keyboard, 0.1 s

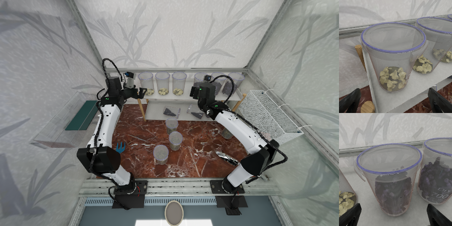R 207 411 546, 16 21 96, 98 5 -17, 93. L -193 408 552, 45 29 84, 89 -5 -46, 93. Camera 802, 0 77 64, 100 0 0

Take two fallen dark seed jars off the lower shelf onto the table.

R> d1 f6 s6 j4 L> d4 f2 s10 k1 q2 l3
